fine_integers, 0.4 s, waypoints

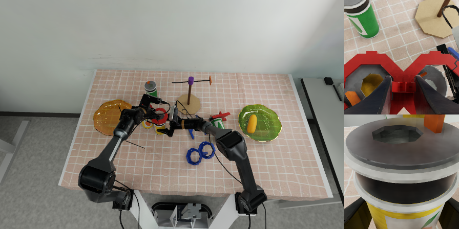R 379 135 71, 12 93 -34, 99 -12 0, 67. L 387 173 207, 56 -22 -80, -36 -93 0, 22. Camera -91 41 1034, 49 3 -87, 3 -100 -1
37860,13530,7072,-15637,-13827,-11037,6671,38713,17349,20688,28263,-5172,9389,2173

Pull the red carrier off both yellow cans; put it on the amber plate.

37860,13529,7072,-15637,-13827,-11038,2575,39086,17557,22023,28132,-5199,10047,0
